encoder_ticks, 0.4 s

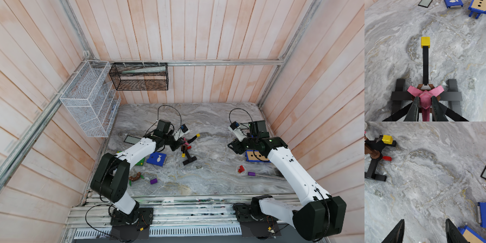R joints 9 67 57 -44 -15 -21, 297 -217 178, 51 34 -79, 56 -83 0, 52. L joints -26 93 60 -14 28 28, 347 48 128, 33 -69 -65, -91 -43 -1, 16. Camera -117 59 880, 63 -1 -78, -2 -100 0
2146,2813,2695,1542,1877,1808,52,1756,3107,2733,1886,2369,2367,16

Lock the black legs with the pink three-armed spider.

2146,2813,2695,1542,1877,1808,53,1673,3059,2681,1945,2156,2142,0
